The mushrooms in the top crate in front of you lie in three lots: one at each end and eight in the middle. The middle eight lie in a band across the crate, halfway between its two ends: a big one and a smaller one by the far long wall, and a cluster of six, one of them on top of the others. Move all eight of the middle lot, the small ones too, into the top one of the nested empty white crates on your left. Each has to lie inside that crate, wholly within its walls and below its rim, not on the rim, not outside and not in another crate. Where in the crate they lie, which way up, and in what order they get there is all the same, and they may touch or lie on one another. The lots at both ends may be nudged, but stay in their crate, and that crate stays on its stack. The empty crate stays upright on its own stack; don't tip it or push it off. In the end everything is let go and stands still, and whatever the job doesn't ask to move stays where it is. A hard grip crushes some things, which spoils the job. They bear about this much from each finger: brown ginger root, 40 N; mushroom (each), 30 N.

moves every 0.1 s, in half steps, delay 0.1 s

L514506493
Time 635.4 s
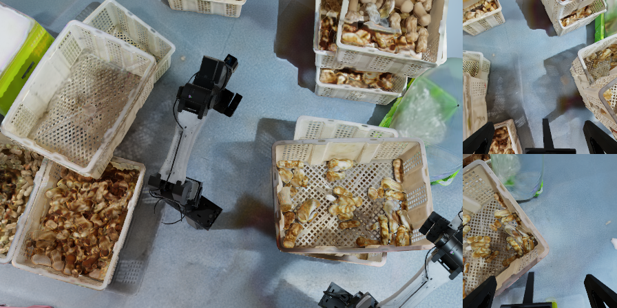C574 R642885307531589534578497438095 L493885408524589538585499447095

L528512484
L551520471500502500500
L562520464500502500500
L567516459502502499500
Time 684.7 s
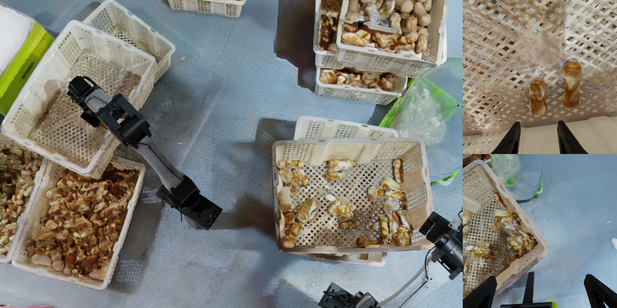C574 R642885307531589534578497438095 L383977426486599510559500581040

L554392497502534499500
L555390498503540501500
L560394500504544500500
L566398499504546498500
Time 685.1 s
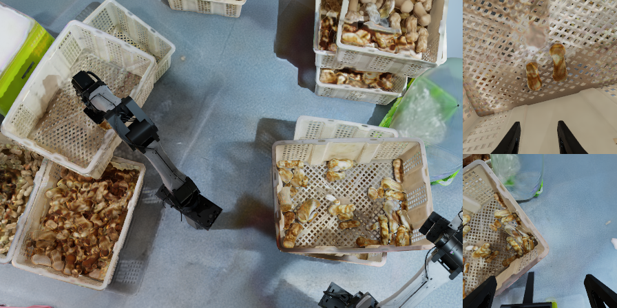C574 R642885307531589534578497438095 L389967424488599509568502573040

L573404496504546498500
L579410493505546497500
L583416489505546497500
L586420490505546497500
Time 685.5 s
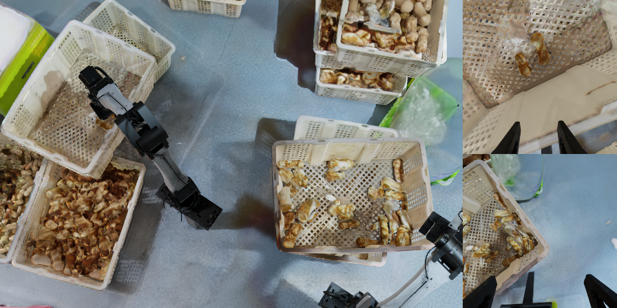C574 R642885307531589534578497438095 L400954422491599511583501556040

L588426489505546497500
L590430488505546497500
L592434485505544497500
L592436483505544497500
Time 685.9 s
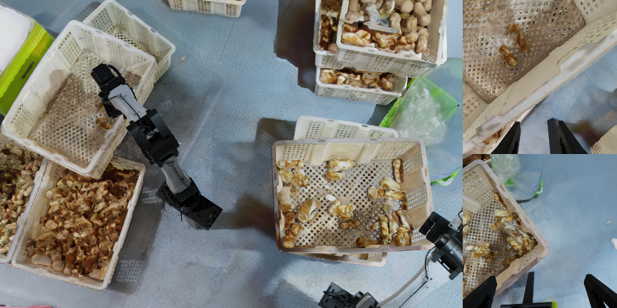C574 R642885307531589534578497438095 L413947420494599513593501538040

L593440482505544497500
L595444481507544497500
L597448480507544497500
L598450478507544497500
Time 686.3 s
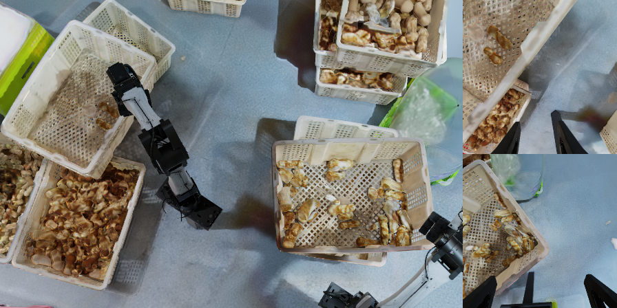C574 R642885307531589534578497438095 L426941418496599514598501518040

L596452479505544497500
L597454476505544496500
L597458476505542496500
L597460471505542496500
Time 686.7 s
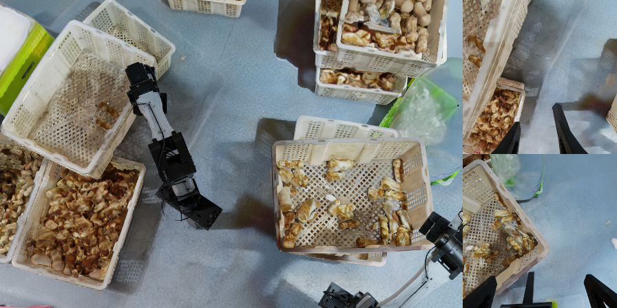C574 R642885307531589534578497438095 L440936415499599515600502497040

L596462470505542496500
L596462470504542494500
L595466468504540494500
L596468465504540494500
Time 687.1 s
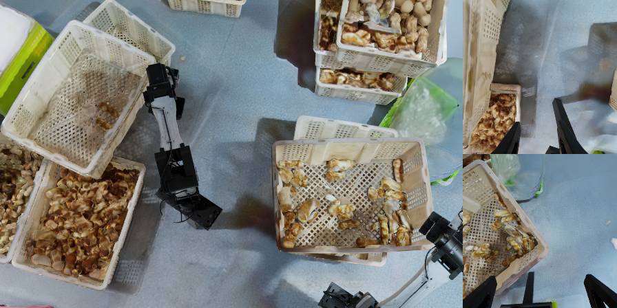C574 R642885307531589534578497438095 L454932412502599514597502477040

L595470463504540494496
L593468462504540494500
L592470461504538494500
L592472461501538493500
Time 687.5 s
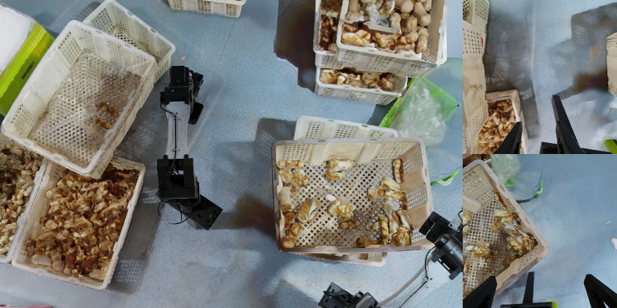C574 R642885307531589534578497438095 L467930408505599514591502459037

L590472457501538493500
L587472459501536493500
L587470459503534492500
L587466459505532491500
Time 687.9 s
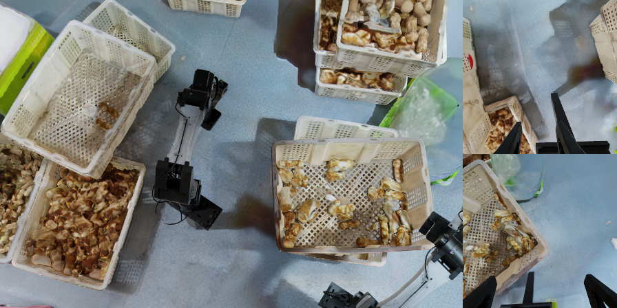C574 R642885307531589534578497438095 L481929403507599511580501440037

L585464460505532491500
L586462461505532491500
L585460464506532490500
L585460464506532490500
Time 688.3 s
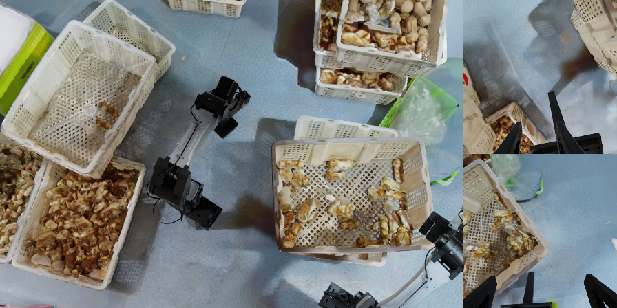C574 R642885307531589534578497438095 L495927396510599509566500425037

L583466460503532492500
L583470460502530495500
L581474461502530495500
L581474461502530495500
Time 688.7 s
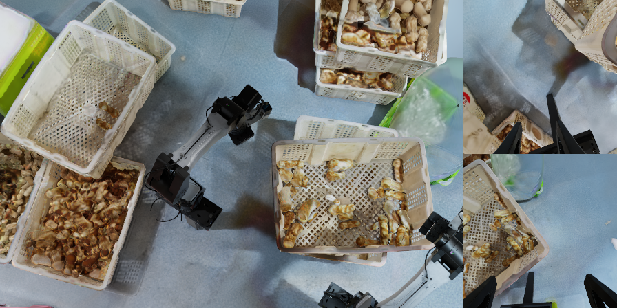C574 R642885307531589534578497438095 L510925388512599506547499412037

L579474462504532494500
L579474462504532494500
L579478460503532492500
L581480461503532492500
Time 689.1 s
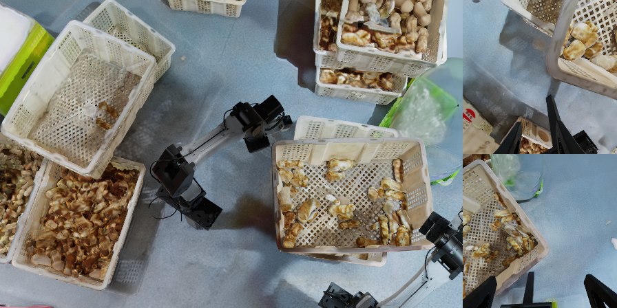C574 R642885307531589534578497438095 L522925381512599503530499405037

L584482462503534492500
L587482460502536490500
L587484460502536490500
L587486459502538490500
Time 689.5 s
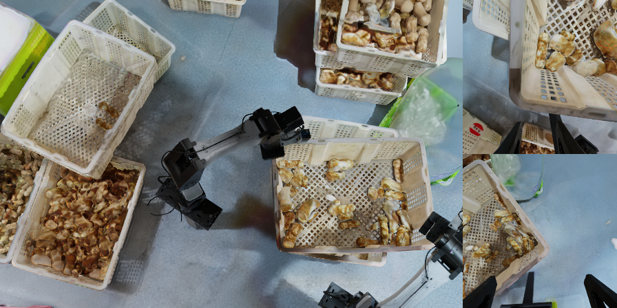C574 R642885307531589534578497438095 L534926375512599501513499401037

L588490456501540488500
L588492456501540488500
L587494454499540489500
L589496453499542489500
